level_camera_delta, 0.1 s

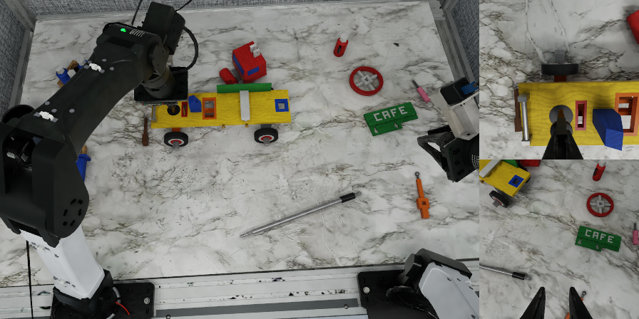R 323 578 274, -36 75 56, 85 0 53, 23. L -158 671 420, -1 96 27, 100 0 4, 8. Camera 790, -1 93 38, 100 1 0

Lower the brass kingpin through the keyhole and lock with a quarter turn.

R500500500500500500501 L501507501500500500492
